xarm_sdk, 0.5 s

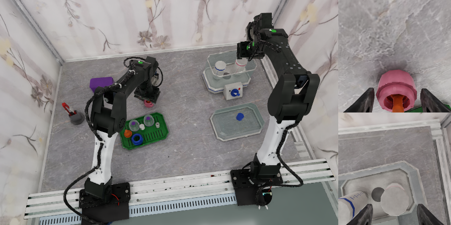R 516 -361 176, 52 -5 -85, -10 -99 0, 62. L 414 104 26, 1 -1 -100, -45 -90 0, 61. Camera -108 42 872, 46 -3 -89, -11 -99 -2
right.set_servo_cartesian([515.7, -361.2, 176.0, 180.0, -31.3, -5.8])
right.set_gripper_position(543)
left.set_servo_cartesian([413.7, 103.9, 26.3, 179.8, -0.7, -26.4])
left.set_gripper_position(540)

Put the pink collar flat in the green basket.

right.set_servo_cartesian([515.7, -361.2, 175.9, 179.9, -31.4, -5.8])
right.set_gripper_position(547)
left.set_servo_cartesian([412.2, 104.0, 23.1, 179.8, -0.1, -26.4])
